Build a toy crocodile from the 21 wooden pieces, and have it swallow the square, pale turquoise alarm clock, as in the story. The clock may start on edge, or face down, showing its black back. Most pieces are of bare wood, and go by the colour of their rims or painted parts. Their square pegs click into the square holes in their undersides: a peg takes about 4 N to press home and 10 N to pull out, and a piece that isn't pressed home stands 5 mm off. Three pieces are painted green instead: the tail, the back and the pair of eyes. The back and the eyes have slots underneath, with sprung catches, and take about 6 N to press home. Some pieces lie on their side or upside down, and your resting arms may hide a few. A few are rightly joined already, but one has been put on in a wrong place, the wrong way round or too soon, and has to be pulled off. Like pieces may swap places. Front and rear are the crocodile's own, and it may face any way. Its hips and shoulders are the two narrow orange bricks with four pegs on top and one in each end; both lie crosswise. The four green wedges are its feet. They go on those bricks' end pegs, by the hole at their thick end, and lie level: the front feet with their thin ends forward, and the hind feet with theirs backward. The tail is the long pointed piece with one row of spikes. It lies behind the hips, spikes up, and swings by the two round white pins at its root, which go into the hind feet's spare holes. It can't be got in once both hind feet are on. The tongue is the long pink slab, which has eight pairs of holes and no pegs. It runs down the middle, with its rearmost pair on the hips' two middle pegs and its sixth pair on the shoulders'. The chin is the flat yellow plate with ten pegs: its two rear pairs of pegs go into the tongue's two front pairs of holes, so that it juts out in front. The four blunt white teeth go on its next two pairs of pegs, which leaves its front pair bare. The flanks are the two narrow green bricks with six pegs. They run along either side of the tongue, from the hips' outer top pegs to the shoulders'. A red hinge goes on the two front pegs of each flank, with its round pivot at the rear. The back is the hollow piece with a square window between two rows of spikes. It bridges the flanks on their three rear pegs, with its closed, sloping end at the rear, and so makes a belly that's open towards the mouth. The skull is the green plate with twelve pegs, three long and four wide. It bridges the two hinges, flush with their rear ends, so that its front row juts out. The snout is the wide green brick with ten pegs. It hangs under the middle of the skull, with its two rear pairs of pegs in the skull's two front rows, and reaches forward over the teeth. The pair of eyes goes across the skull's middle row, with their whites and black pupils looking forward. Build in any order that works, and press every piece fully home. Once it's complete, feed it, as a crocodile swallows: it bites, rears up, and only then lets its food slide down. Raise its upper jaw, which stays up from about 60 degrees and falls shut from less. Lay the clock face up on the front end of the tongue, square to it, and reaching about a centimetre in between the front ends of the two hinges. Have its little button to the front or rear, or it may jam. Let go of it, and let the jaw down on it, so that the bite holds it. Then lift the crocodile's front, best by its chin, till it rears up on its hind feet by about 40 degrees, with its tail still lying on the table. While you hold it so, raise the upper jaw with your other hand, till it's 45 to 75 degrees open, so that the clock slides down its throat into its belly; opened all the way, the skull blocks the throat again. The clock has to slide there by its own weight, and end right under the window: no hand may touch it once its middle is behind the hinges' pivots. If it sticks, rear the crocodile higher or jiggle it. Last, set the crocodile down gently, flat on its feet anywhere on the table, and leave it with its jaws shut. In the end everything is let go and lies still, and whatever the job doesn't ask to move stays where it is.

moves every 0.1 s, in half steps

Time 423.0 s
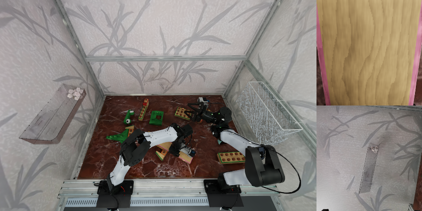C550 R539643369408489538493599513080 L530712328513599492448500414063

L502498500500500500460
L502498500
L501500502
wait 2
L501490502
L500480500
L496462501500494502490
L489446502500488502490
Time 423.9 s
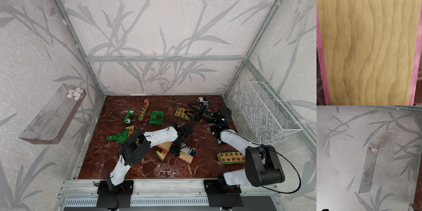C550 R539643369408489538493599513080 L530711329513599491449499414063

L478444507499470506490
L469450511498456508490
L457458516498442510490
L454458522500434508490
L448458528502428509490
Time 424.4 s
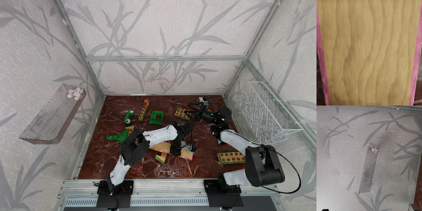C550 R539643369408489538493599513080 L528710329511599489474493404063

L442458527504426509490
L442460527504426509490
L441462525503428511490
L442464525504428509490
L443466523504430509490
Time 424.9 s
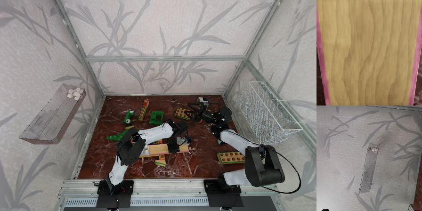C550 R539643369408489538493599513080 L521709332509599491512490401063

L441468521504430509490
L443466523506432510490
L443466523506432510490
L441466523506432510490
L440468520504432509490
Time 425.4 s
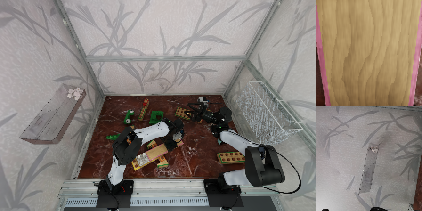C550 R539643369408489538493599513080 L514708336506600494553492416063

L440468518504432509490
L439470516504432509490
L439470514504432509490
L437470514504432509490
L439470514504432509490
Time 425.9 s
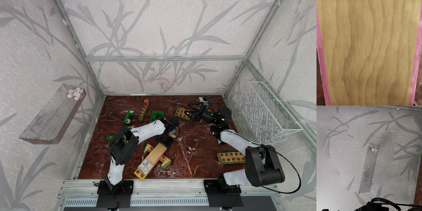C550 R539643369408489538493599513080 L507708339503600496582495443063

L439470514504432509490
L438470512504432509490
L436470509504432509490
L437470507504432509490
L437472507502432509490
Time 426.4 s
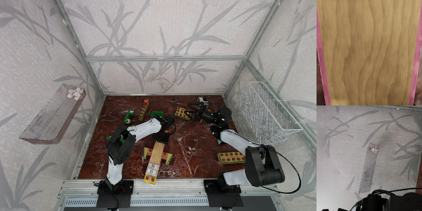C550 R539643369408489538493599513080 L501708343501600498598498479063

L437472507502432509490
L435472505502432509490
L436472503502432509490
L436472501504434509490
L438472501504434509490
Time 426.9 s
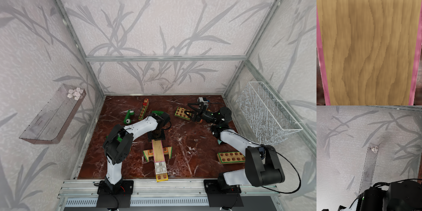C550 R539643369408489538493599513080 L493708347498600499598502518063

L438472501504434509490
L438472501504434509490
L438472501504432507490
L438470501504432507490
L438470499504434507490
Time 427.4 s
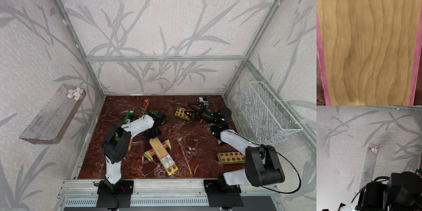C550 R539643369408489538493599513080 L486708350495600499583505555063

L440470500504434507490
L440472500506434508490
L440472500506434508490
L440472500506434508490
L442470500506434508490
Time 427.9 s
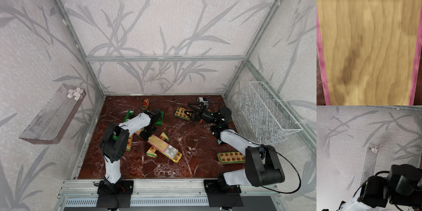C550 R539643369408489538493599513080 L479708353492600499556505583063

L442470500508434508490
L445470499508434508490
L446472501509436506490
L446472503509436506490
L451476507511444505490
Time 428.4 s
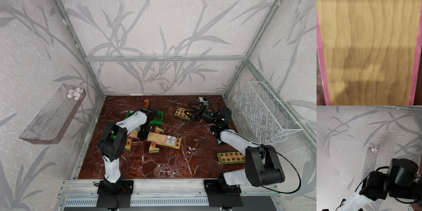C550 R539643369408489538493599513080 L472708355489599499520503598063

L455480508511452505490
L466488504509468504490
L473500502506480501490
L479502495503490503490
L480502491501496502490
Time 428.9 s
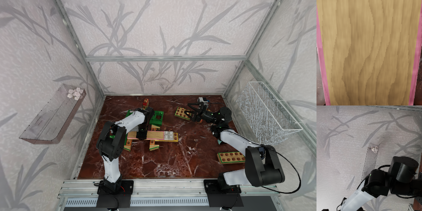C550 R539643369408489538493599513080 L469709356488599499505501600063

L483498492
L485494494
L486490497
L486488497
L484488496
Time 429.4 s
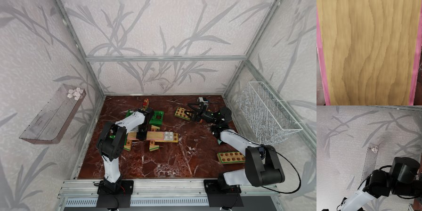C550 R539643369408489538493599513080 L468710356488599499504501600063

L484488496
L486488497
L491488496
L495486497
L499488498
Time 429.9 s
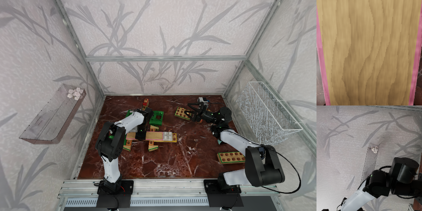C550 R539643369408489538493599513080 L467710356487599500503501600063

L498490500
L499496498
hold
hold
hold
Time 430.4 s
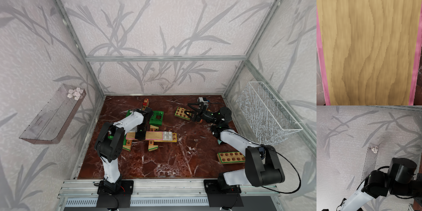C550 R539643369408489538493599513080 L467709355487599500503500600063

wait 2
L501502502
L504504501
L506504501
L508506502
L508506502
L506506501
L506506501
L506506501
L505506503
L503506503
L503506503
L503506503
L504506501
L502506500
L502504499
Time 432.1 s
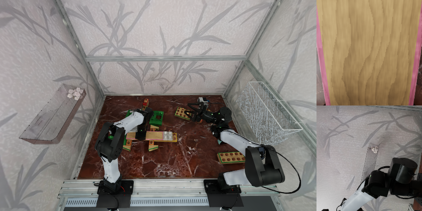C550 R539643369408489538493599513080 L467709356487599500503500600063

hold
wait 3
L500504500498500500490
L502506499
L502508499496500499490
L502508499
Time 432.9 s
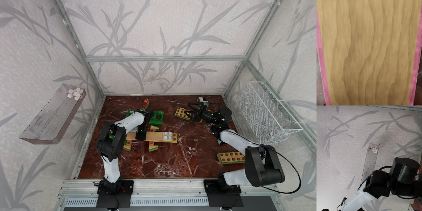C550 R539643369408489538493599513080 L467710355486599499503501600063

L504504499
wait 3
L504502499499500496490
L505506497
L507506498497500495490
L507508498497500495490
L502506499
L500502500500500498490
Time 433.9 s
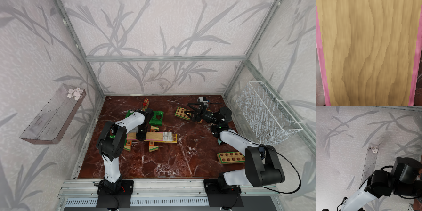C550 R539643369408489538493599513080 L467711355486599498503502600063

L498498500
L496496501
L496496501
L498496500
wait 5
L498496500
L498496500
L498494500
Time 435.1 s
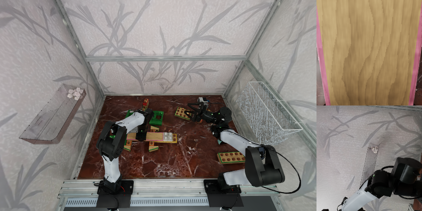C550 R539643369408489538493599513080 L467712355487599498504502600063

L500494500
L500496500
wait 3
L502520492496500501490
L503542486490500500490
L506560475484498496490
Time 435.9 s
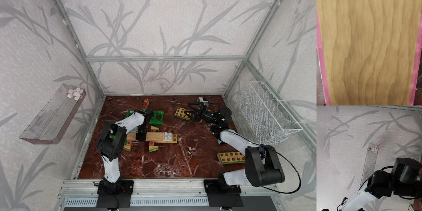C550 R539643369408489538493599513080 L467712355488599499504502600063

L510574465479498495490
L512592451471498493490
L515610440463496491490
L515608440461496493490
L515606440463496493490
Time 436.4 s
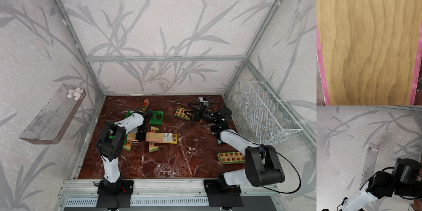C550 R539643369408489538493599513080 L467713355490599499503501600063

L510572459474498498490
L500500500500500500490
L500500500
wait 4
L500502498498500500522
L500502498498500500522
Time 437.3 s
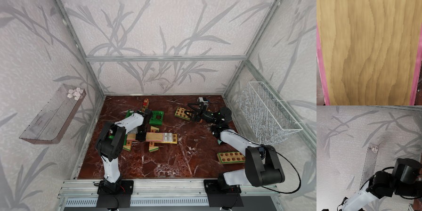C550 R539643369408489538493599513080 L468713355490600499503501600064

L500502498500500500520
L496506501
L494508501
L492508498499500506500
L492508498499500506500
L494498499497500505500
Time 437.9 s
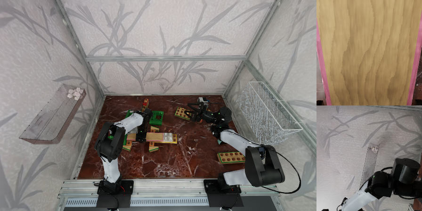C550 R539643369408489538493599513080 L469712355493600500503500600084

L494486499
L495462497493510504500
L493438496491520504500
L491428510487552503484
L487426519482580500484
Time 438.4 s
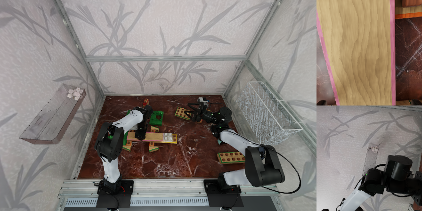C550 R539643369408489538493599513080 L469704357492600499517502599073

L484438541482598498479
L483458553483606496487
L486486556483606496490
L490496559483606494500
L492502560485606494500
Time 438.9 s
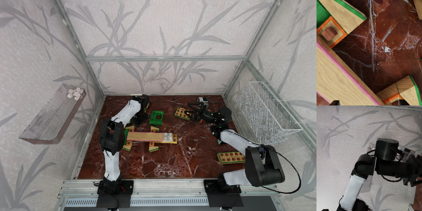C550 R539643369408489538493599513080 L466696371494600499569505572054

L493502562487606493500
L493506562489606493500
L493508562490604491500
L492514566492604492500
L492522566494602492500
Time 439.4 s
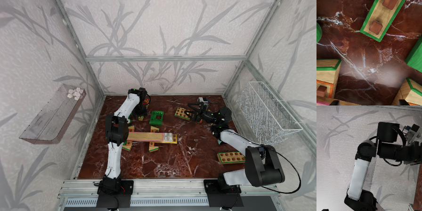C550 R539643369408489538493599513080 L464696386497600499598504519054

L494534566496594493500
L495544565496586493500
L497550553495564495500
L498552543495544495500
L501544523495524497500
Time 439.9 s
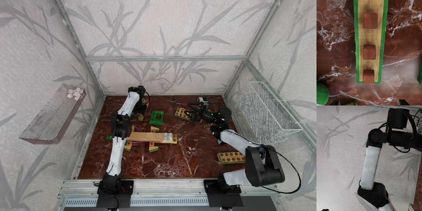C550 R539643369408489538493599513080 L462704398497600499598502478054

L503534513497508495500
L505522505
L505516505
L504512507
L504510507
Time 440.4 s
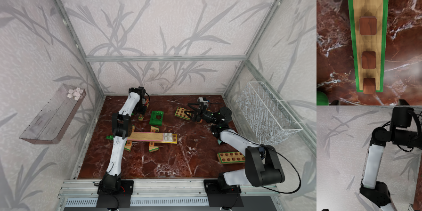C550 R539643369408489538493599513080 L462707398497600497597502476054

L504510507
L502510507
L503508505
L501508502
L502508500
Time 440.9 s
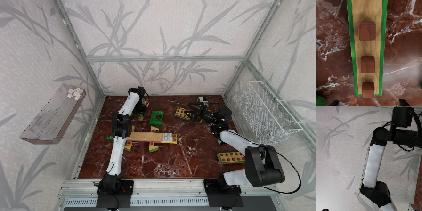C550 R539643369408489538493599513080 L462707399499600498597500476054

L502504500
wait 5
L502508511504500501500
L502516519508500500500
L502532519508500500500
L499546512
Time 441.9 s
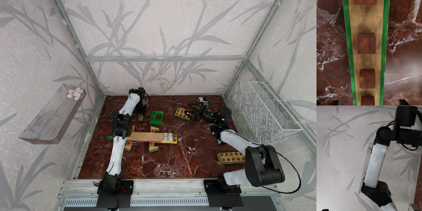C550 R539643369408489538493599513080 L463712400500600499597500476054

L497544503502500500500
L497534503502500500500
L498520501502500500500
L495516495500500502500
L496510493
